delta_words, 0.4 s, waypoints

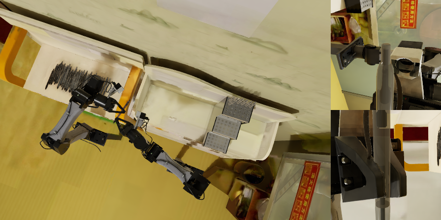R -232 1186 114, -72 5 69, 4 100 -3, 10. L -211 1187 158, 86 30 -41, 25 -95 -16, 10. Camera 1508, 0 99 14, 100 0 0

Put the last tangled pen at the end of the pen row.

R up 12 near 3 tipaway 2 tipleft 2 open 35 L down 3 tipleft 1 close 7
